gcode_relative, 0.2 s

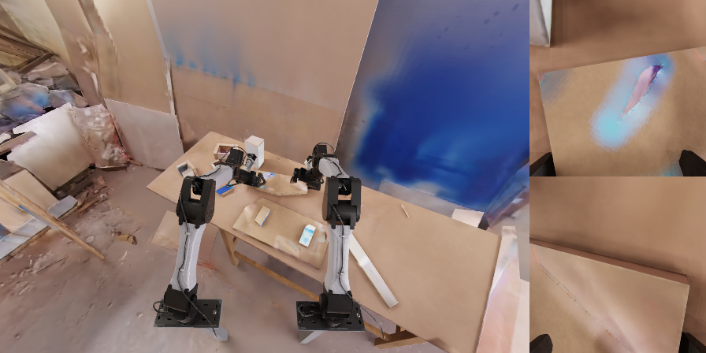R 530 -182 44, 30 37 -88, -6 -91 -40, 92. L 557 32 35, 39 -55 -74, -48 -80 35, 91. Camera -129 -34 835, 66 2 -75, 2 -100 -1

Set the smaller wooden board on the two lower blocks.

T1 G91 G1 X-0.1 Y3.2 Z5.4 A1.0 B-0.7 C0.7 S91.7
T2 G91 G1 X-1.1 Y-3.9 Z6.4 A-1.0 B-0.3 C-1.0 S92.0
